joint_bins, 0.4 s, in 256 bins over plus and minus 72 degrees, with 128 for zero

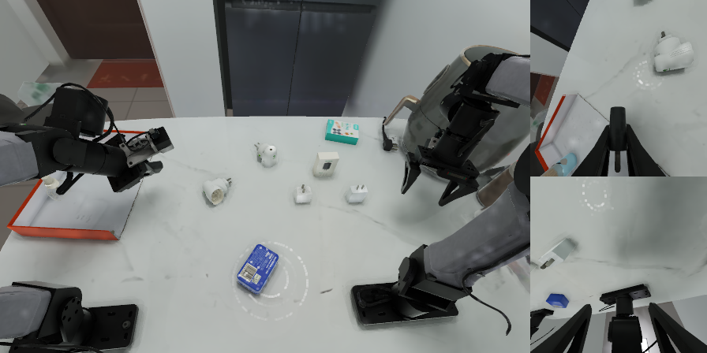R joints -24 92 70 -87 -1 3, 185 -385 123, -29 15 -94, -45 -89 -1, 76. L joints -12 72 42 -26 11 52, 302 217 105, 49 -29 -82, -83 -43 -35, 20. Camera -84 -2 563, 60 -8 -79, -9 -100 4

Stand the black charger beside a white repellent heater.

121 127 126 128 128 128 194 85 156 162 96 99 134 39
